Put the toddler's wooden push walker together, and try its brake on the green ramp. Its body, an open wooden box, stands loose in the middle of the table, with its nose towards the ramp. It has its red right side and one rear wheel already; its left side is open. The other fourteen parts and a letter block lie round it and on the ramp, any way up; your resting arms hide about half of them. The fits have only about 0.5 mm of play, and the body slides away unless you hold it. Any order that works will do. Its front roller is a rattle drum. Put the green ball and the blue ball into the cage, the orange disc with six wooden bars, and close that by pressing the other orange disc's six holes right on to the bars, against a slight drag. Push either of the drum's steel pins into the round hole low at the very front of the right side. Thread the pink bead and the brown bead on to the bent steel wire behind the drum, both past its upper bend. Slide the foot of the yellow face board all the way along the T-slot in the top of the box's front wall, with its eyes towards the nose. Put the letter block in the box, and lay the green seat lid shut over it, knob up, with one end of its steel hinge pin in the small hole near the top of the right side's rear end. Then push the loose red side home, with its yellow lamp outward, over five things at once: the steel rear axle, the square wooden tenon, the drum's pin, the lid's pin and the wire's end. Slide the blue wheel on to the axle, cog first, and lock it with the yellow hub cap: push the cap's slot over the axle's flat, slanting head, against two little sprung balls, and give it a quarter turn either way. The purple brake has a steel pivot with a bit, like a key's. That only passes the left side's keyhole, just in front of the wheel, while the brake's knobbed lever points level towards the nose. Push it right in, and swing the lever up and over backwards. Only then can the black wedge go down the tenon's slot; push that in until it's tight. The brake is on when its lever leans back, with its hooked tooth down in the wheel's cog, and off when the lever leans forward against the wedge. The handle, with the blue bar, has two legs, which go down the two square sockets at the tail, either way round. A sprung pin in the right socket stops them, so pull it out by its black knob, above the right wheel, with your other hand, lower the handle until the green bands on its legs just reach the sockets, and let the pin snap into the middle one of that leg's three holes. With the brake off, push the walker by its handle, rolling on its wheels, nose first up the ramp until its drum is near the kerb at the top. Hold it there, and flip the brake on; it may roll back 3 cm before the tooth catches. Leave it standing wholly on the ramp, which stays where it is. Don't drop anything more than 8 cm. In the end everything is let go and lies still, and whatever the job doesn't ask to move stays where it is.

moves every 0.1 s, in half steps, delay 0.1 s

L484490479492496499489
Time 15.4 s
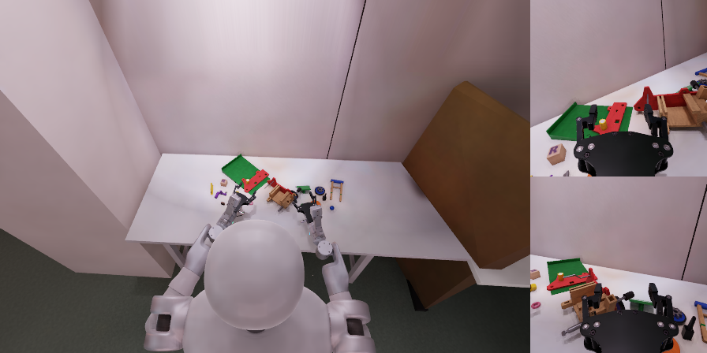C550 R537743422475487596597494524070e570755280 L476742432547493588586524456070e408751302

L468480461484490500489
L455478450482486500482
L449486447478486498487
L460492458482490498492
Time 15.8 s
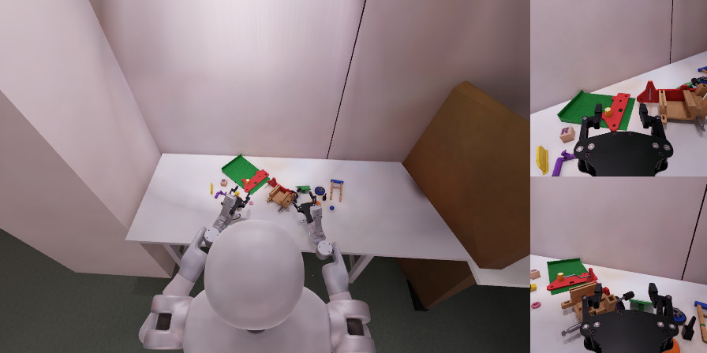C550 R537743422475487596597494524070e570755280 L469739425540503591590518460053e404751296

L456502464482488498488
L444514465476484498489
L461508476484488500493
L462520486484488500489
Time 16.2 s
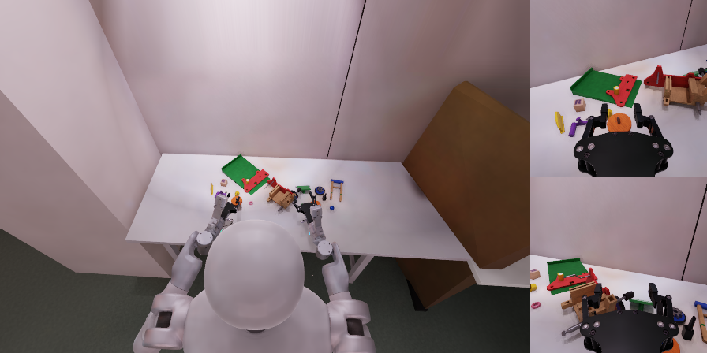C550 R537743422475487596597494524070e570755280 L459740417532517593593511466039e402751289

L453540489478486498490
L463528494484490498494
L470534501484490498500
L462548506480486498500
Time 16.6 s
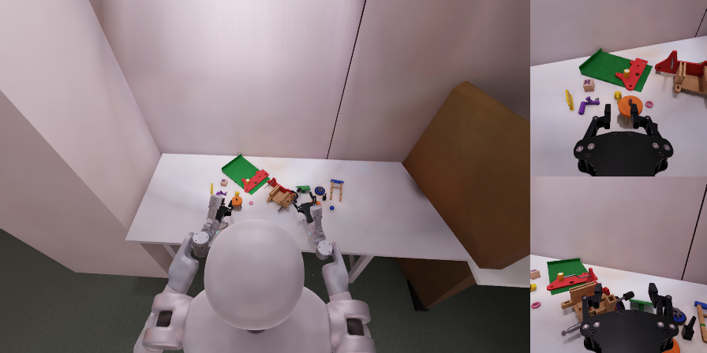C550 R537743422475487596597494524070e570755280 L451747416524529592596507473029e402751287

L465548509482488498500
L471546515486490497500
L473546517488490499500
L479542516488492499500
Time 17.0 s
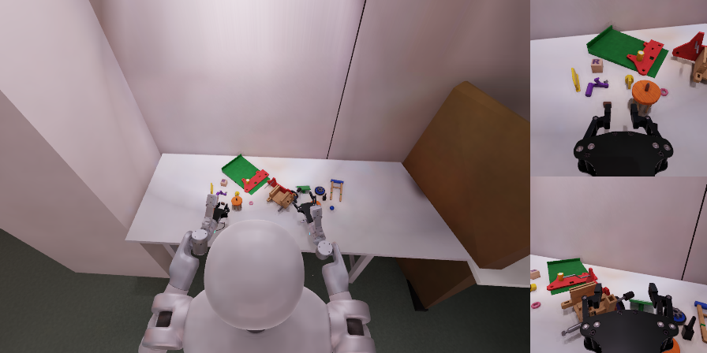C550 R537743422475487596597494524070e570755280 L445757417518540590598503480029e405752288

L483532514490494499500
L489518511494494499500
L491516509496496498500
L495516509496498498500
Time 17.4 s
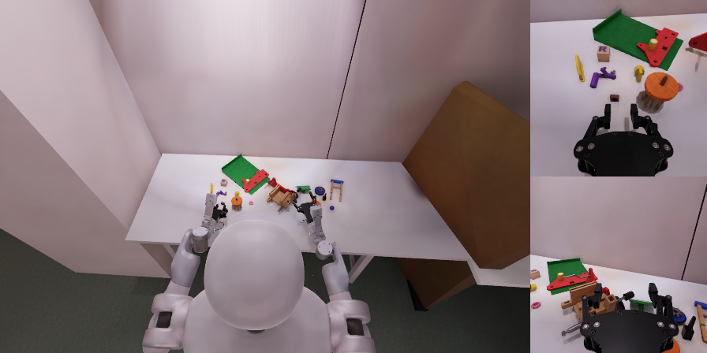C550 R537743422475487596597494524070e570755280 L442763419514546588599501484029e407753290

L493516509496498500500
L495512507496498500500
L497512506496498498500
L497512506498496498500
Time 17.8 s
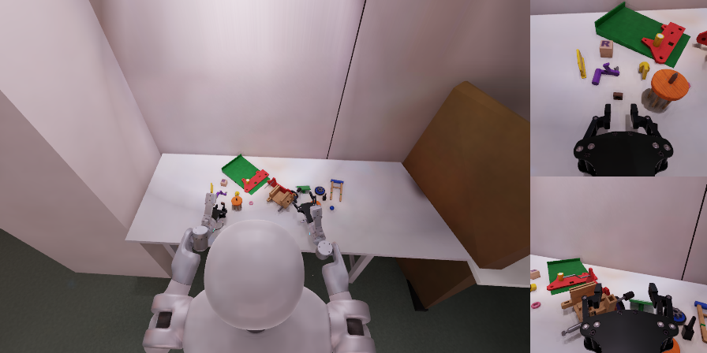C550 R537743422475487596597494524070e570755280 L440766421513548587599501485029e408753291

L495512507498496500500
L496508504
L500502504
hold
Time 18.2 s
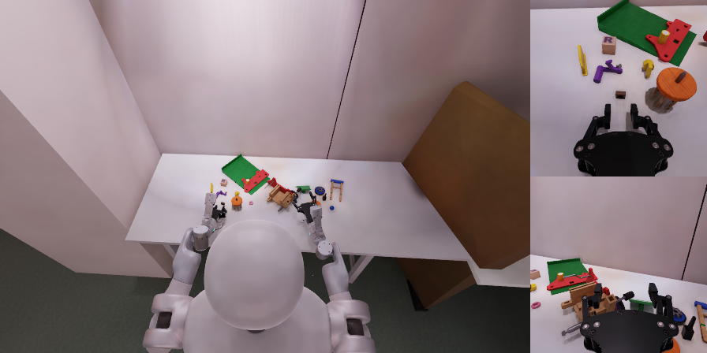C550 R537743422475487596597494524070e570755280 L440768422511549586599500487029e408753292

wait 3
L499502506500508500500
L499506510500514500500
L494512523500512500500
L501514528498508500500
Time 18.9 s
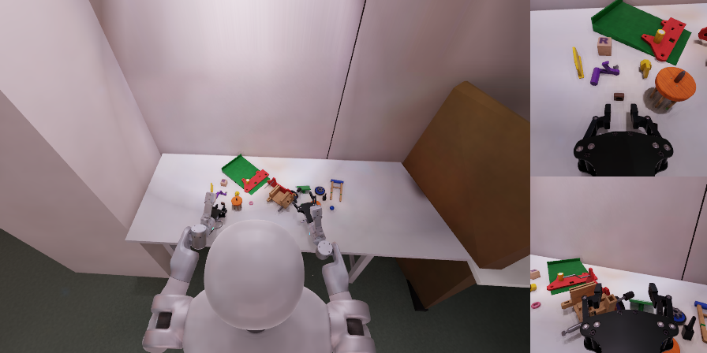C550 R537743422475487596597494524070e570755280 L440769423517549585598500481029e406752293

L501512526
L502506522
L504508518
L506506516
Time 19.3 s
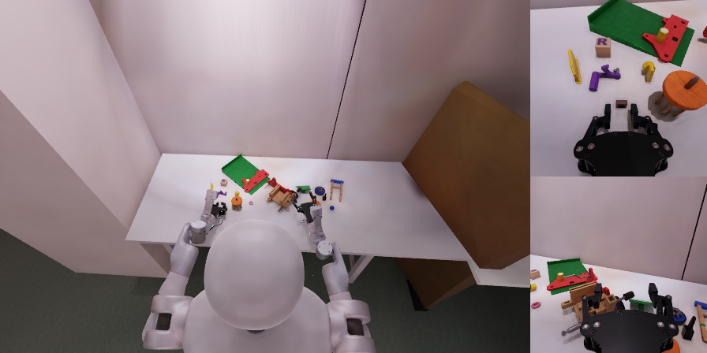C550 R537743422475487596597494524070e570755280 L440772428519550584598500479029e405751298

L505506514
L503504512
L503506510
L505506512
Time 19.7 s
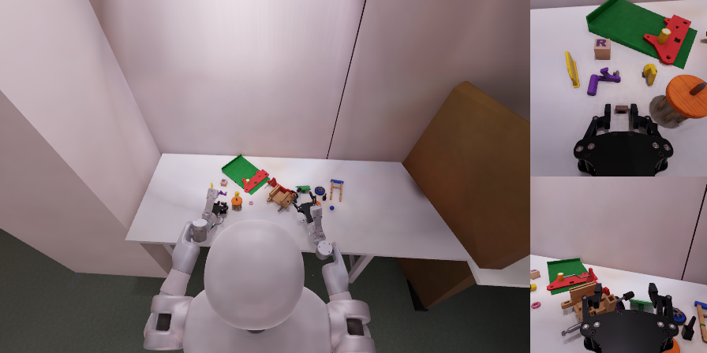C550 R537743422475487596597494524070e570755280 L441773430519550584598500479029e406751300

L505504508
L502500504
hold
L500498500502502500478
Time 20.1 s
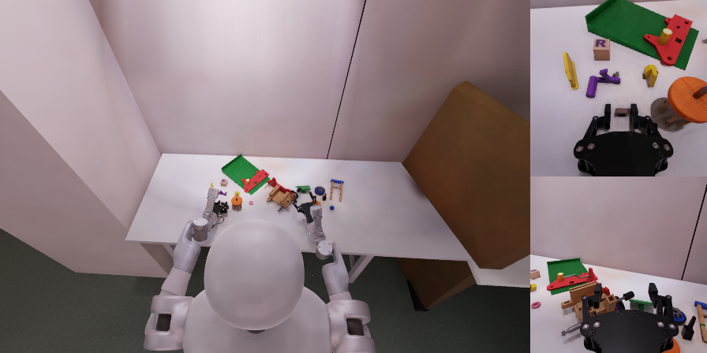C550 R537743422475487596597494524070e570755280 L441774432519550584598500479029e406751301

L502498500502502500478
L498502500500500500486
L500502500500500500491
L500502500500500500491
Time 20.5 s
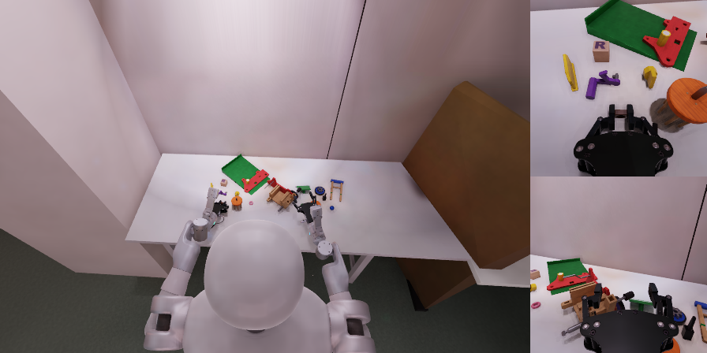C550 R537743422475487596597494524070e570755280 L441774432519549585598500478017e406751301

L500502500500500500491
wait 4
L500478498
L500454498
L510428499502504500490
L518418500504506500490
L532406497504510500490
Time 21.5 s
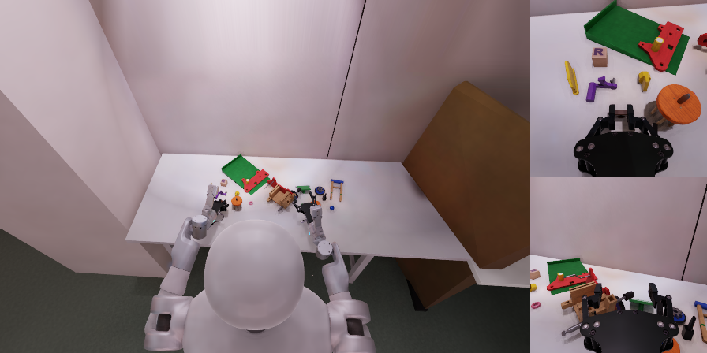C550 R537743422475487596597494524070e570755280 L443766431521551583597500476017e406750303

L542398496504514500490
L554392497506516497490
L562396498506516497490
L578410500506520497490e499474556
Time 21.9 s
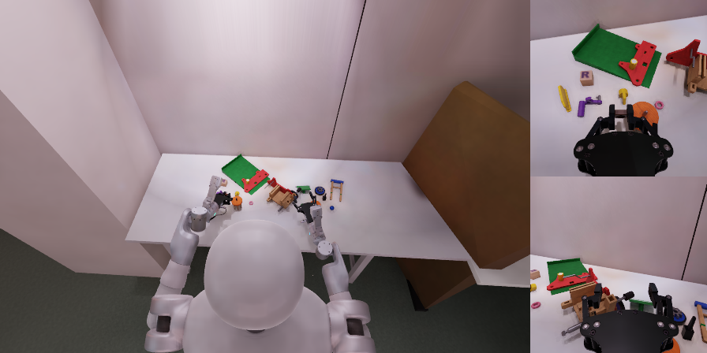C550 R537743422475487596597494524070e570755280 L451749429528551581595499467017e406748309

L591420505506524499490e496466561
L579454510506522501490
L576480515504520500490
L566498514502518500490
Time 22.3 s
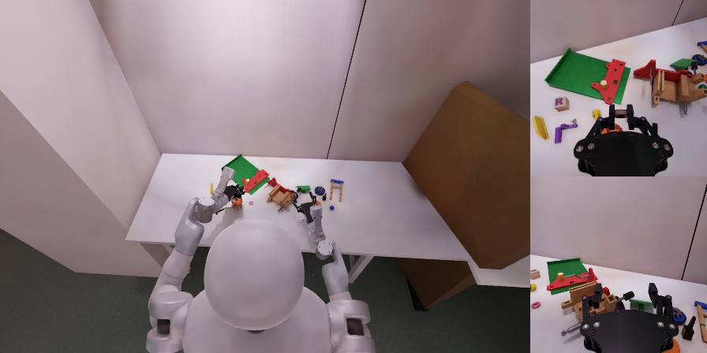C550 R537743422475487596597494524070e570755280 L468738430541549577588499453017e407743319

L562508516504516500490
L558526518502514500490
L558534516500514500490e496480524
L548534515502512500490e494482521
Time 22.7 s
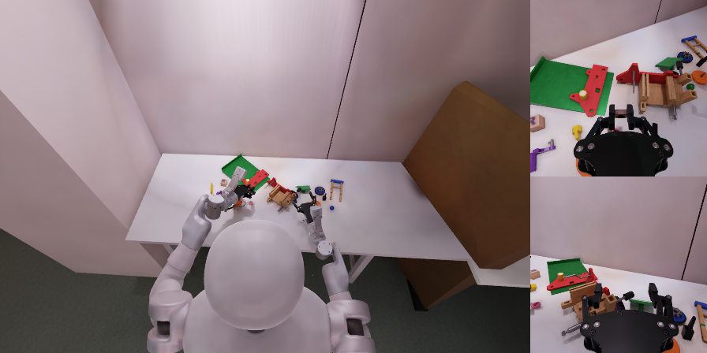C550 R537743422475487596597494524070e570755280 L481743433550548572582499443017e408740324

L530534517504510502490
L525532512502508500490
L521524510500506500490
L521514508
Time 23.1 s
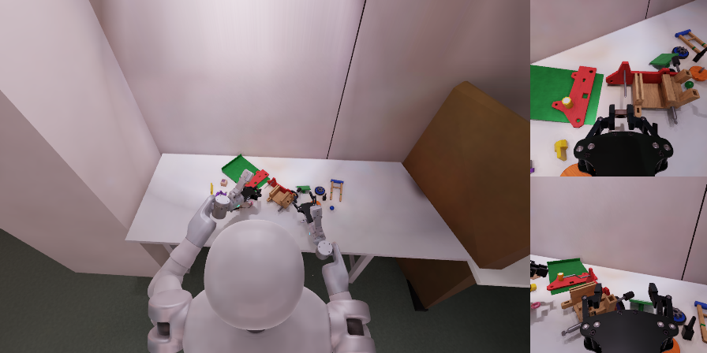C550 R537743422475487596597494524070e570755280 L488751435555547569579500438017e408738327

L515508509502504498490
L515504509
L509506509
L513502509
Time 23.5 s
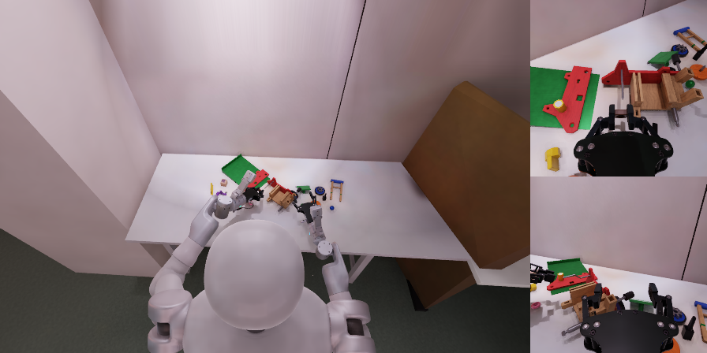C550 R537743422475487596597494524070e570755280 L490754437556547568577499437017e409738328

L511502509
L513502509502502500490
L511500507
L506496503
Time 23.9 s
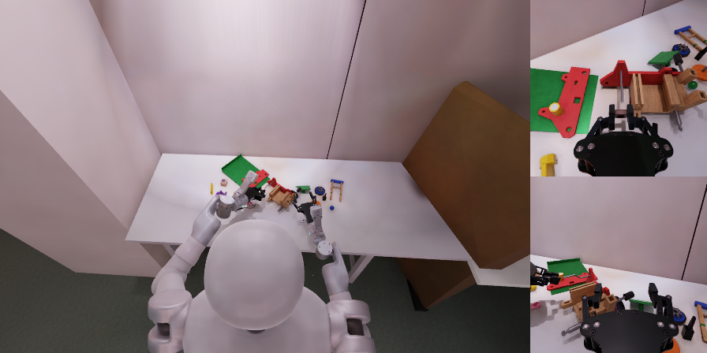C550 R537743422475487596597494524070e570755280 L492756438556547568577500436017e411738329

L504492502
L502492502
L502492502
L502494500
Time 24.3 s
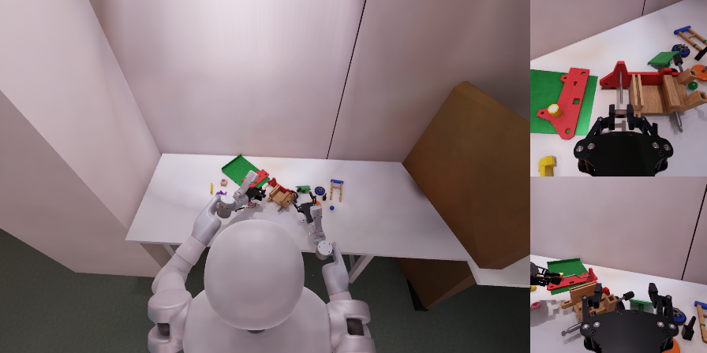C550 R537743422475487596597494524070e570755280 L492756439557547568577500436017e411738329

L502496500
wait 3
L509496507
L516496517
L518498520500500502490
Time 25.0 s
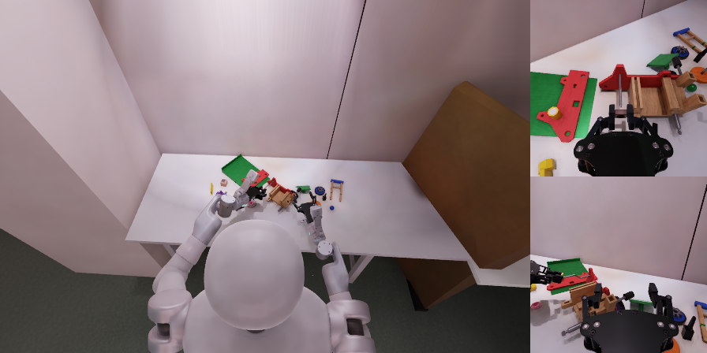C550 R537743422475487596597494524070e570755280 L494755440557546568577500436017e412737330

L516500521498500504490
L516500519493500507490
L516500519489500507490
L511496513494500505490
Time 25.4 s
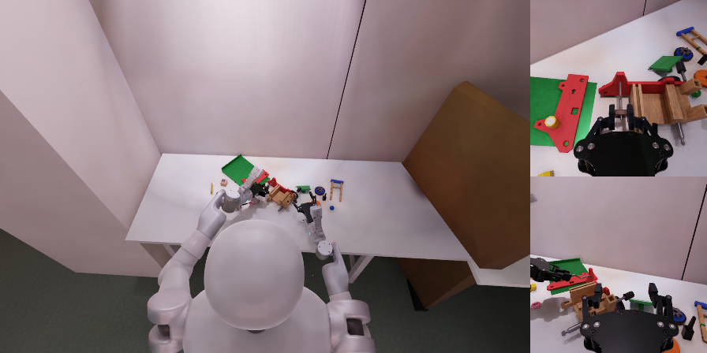C550 R537743422475487596597494524070e570755280 L497755443555550566577500436017e417734335

L509498511495500507490
L507506509491500509490
L507500509492500505490
L505500508492500505490
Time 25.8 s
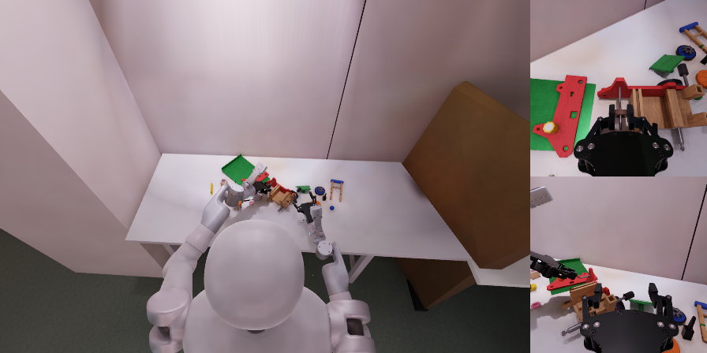C550 R537743422475487596597494524070e570755280 L499755446553556564577501436017e421731339

L503504506489500509490
L505502506489500509490
L507500507489500509490
L507504507489500509490
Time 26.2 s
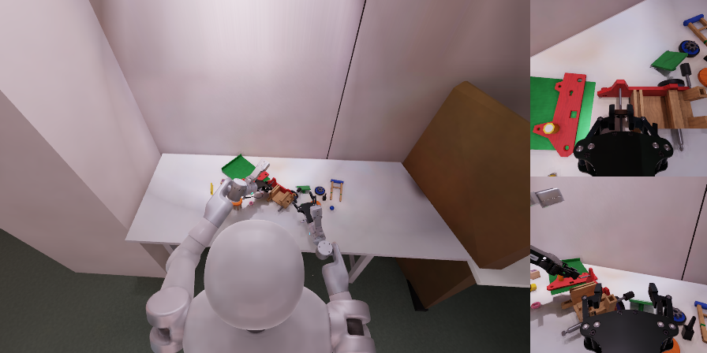C550 R537743422475487596597494524070e570755280 L500755447550563559577500436017e424726343

L507504509489500509490
L503504506493500507490
hold
hold
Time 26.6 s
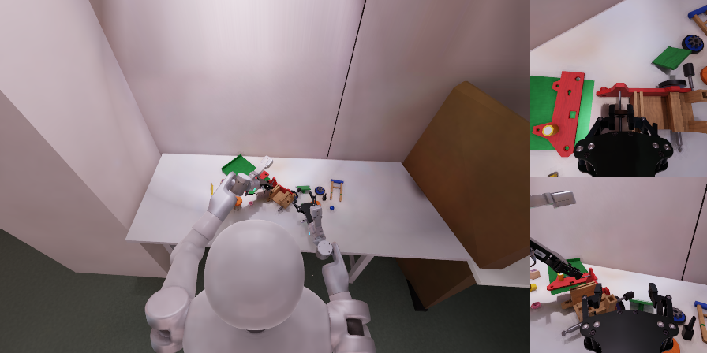C550 R537743422475487596597494524070e570755280 L501756448547569556577500436017e428722346

hold
hold
hold
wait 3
L500500500500500500514
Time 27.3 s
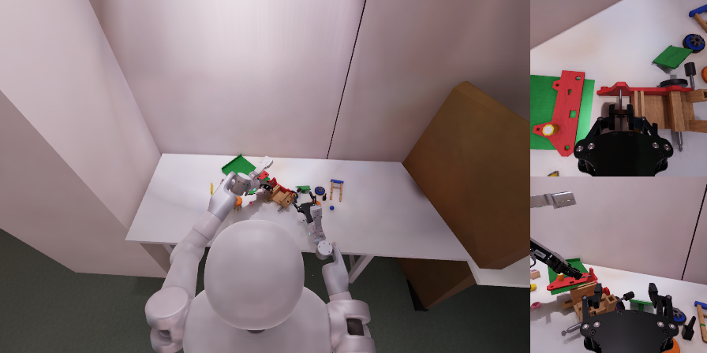C550 R537743422475487596597494524070e570755280 L501756448546569555577500436017e428722346

L500500500500500500507
hold
hold
hold
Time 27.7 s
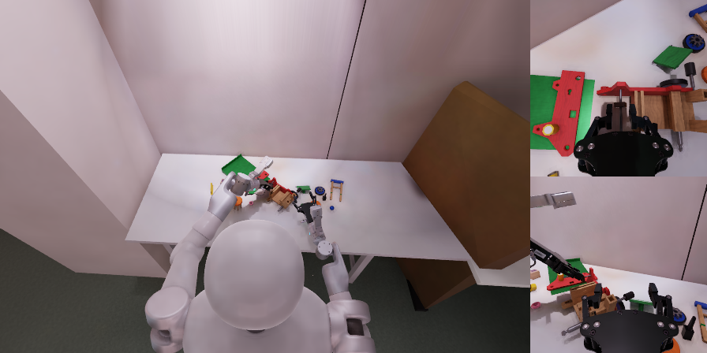C550 R537743422475487596597494524070e570755280 L501756448546569555577500436025e428722346

hold
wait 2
L489482487
L477464472
L452456481504490498500
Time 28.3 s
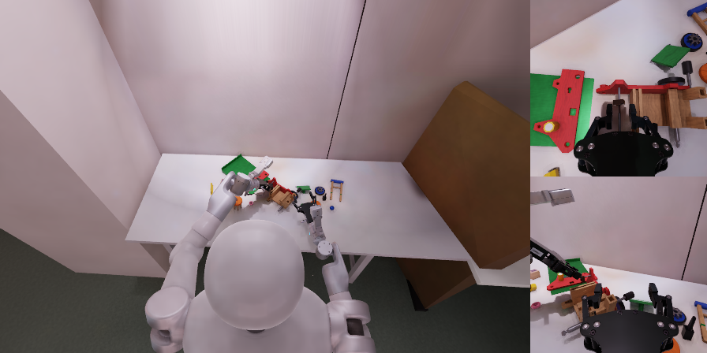C550 R537743422475487596597494524070e570755280 L499754446546570555576500436024e426723346

L437458490506482497500
L429470497508480497500
L430476501508478497500e467524475
L430484501506478497500e470520477
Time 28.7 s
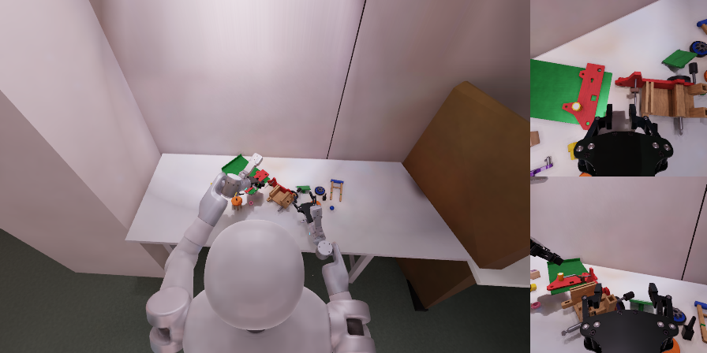C550 R537743422475487596597494524070e570755280 L487746444540566563584502445024e421728341

L426488503506478497500
L426494503506478495500
L428500501506478497500
L428506501506480497500e469518473
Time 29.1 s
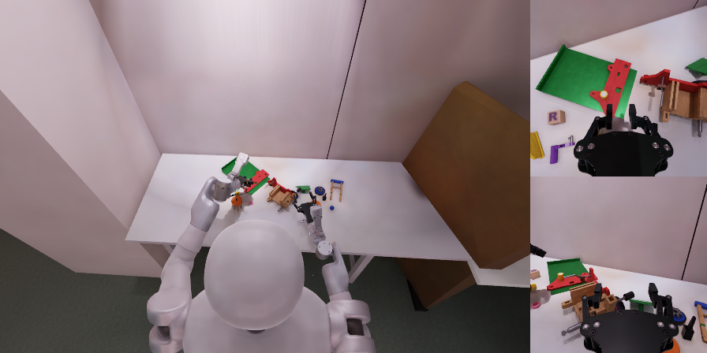C550 R537743422475487596597494524070e570755280 L473743446530563572591503460024e416732337

L426512501506480497500e463514471
L420514504506478499500
L430520501506480497500
L430526501506480497500
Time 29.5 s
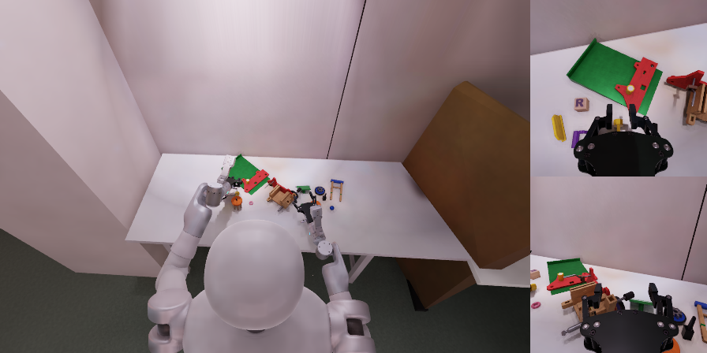C550 R537743422475487596597494524070e570755280 L458744446520559578596503473024e411736331

L428528501504478500500
L430532501504478498500e469508473
L434536502506480497500e465504471
L428540501506482501500
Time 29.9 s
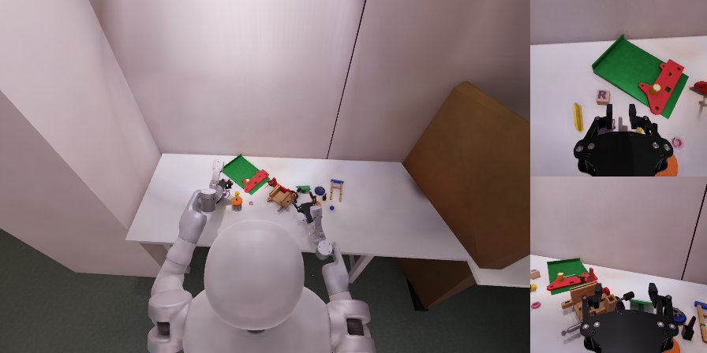C550 R537743422475487596597494524070e570755280 L445749447509555583599501488024e408739326

L438546500504482500500
L444544499502482498500
L454538499502486498500
L462532500502488500500
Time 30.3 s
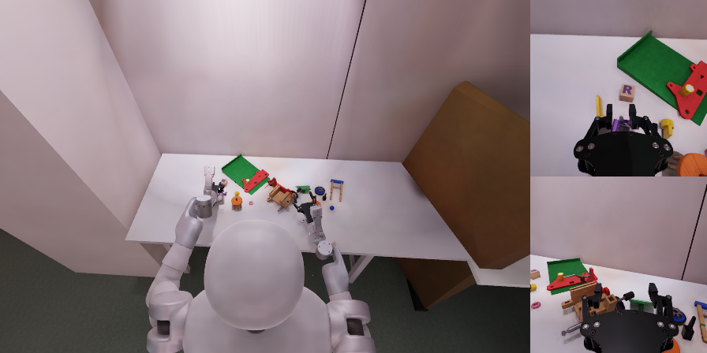C550 R537743422475487596597494524070e570755280 L434756448500552586600501500024e405741321

L474522499502492500500
L480518498502494500500
L482518498502494500500
L480518498500494500500
